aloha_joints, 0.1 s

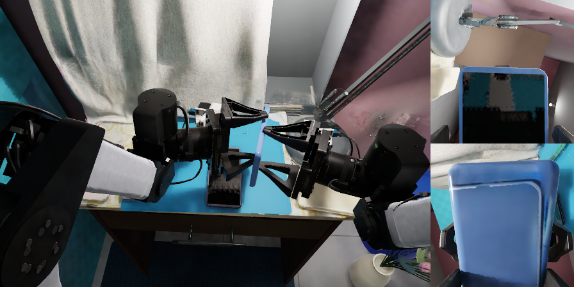R joints 8 104 32 67 -62 101, 344 -30 157, 34 94 -4, -28 6 -96, 74. L joints -14 111 46 53 61 -94, 376 -14 147, 25 -96 -11, 27 -4 96, 94. Camera 46 38 581, 59 4 -81, 6 -100 -1
[-0.240, 1.939, 0.796, 0.925, 1.071, -1.639, 1.00, 0.144, 1.821, 0.551, 1.175, -1.078, 1.765, 0.79]

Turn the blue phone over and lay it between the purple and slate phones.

[-0.245, 1.935, 0.795, 0.923, 1.067, -1.640, 1.00, 0.143, 1.817, 0.549, 1.185, -1.077, 1.764, 0.68]
